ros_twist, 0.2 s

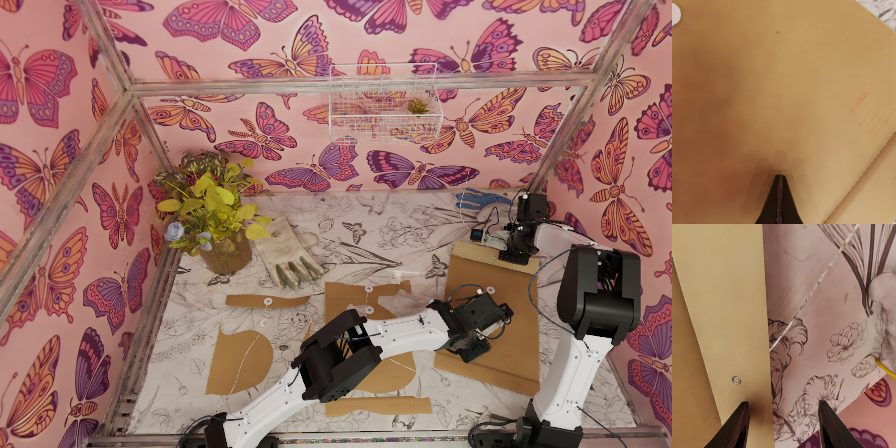R 483 -404 46, 43 -14 -89, 85 -28 46, 50. L 232 -248 25, 20 -48 -85, -92 -38 -1, 0. Camera -111 69 904, 63 1 -78, -1 -100 -2

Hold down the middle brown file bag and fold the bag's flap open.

right_twist: {linear: {x: 0.000, y: 0.000, z: -0.002}, angular: {x: 0.00, y: 0.00, z: 0.00}}
right_gripper: {position: 0.050}
left_twist: {linear: {x: 0.003, y: -0.010, z: 0.047}, angular: {x: -0.05, y: -0.01, z: 0.00}}
left_gripper: {position: 0.000}
